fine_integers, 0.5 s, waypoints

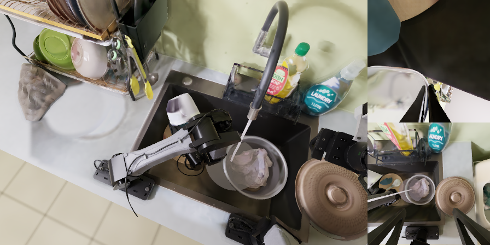R 233 -278 453, 46 0 -89, -1 -100 -1, 92. L 267 173 162, 56 83 -2, -81 56 17, 7. Camera -38 4 907, 41 16 -90, 37 -93 1
23273,-27781,45298,-30491,173,-7385,9164,26667,17276,16239,-6496,15316,8853,655

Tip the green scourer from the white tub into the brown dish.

23294,-27777,45311,-30488,162,-7401,9166,27053,17048,16533,-5444,15479,9178,0
